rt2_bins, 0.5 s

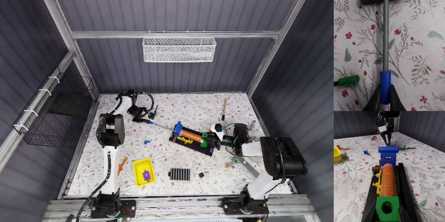R 326 -161 92, 40 88 -25, 91 -42 0, 28. L 472 169 40, -2 -54 -84, -89 39 -23, 15. Camera -123 62 872, 63 -1 -78, -2 -100 0

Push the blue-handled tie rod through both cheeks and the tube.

0 128 128 128 128 128 128 255 128 129 128 128 128 129 255
